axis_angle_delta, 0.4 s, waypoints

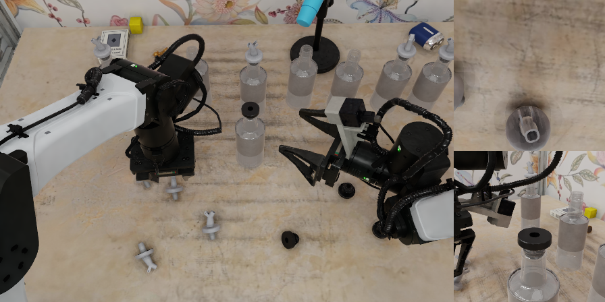R 371 -77 146, 46 89 0, 89 -46 1, 74. L 336 137 59, 1 0 -100, 11 -99 1, 48. Camera -8 0 705, 52 5 -85, 3 -100 -4

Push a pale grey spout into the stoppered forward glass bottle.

right position: 0.0 0.0 0.0; rotation: 0.20 -0.92 0.35 0.1; gripper: 7.5
left position: -0.4 0.0 -3.9; rotation: 0.21 0.98 -0.02 0.4; gripper: 4.8
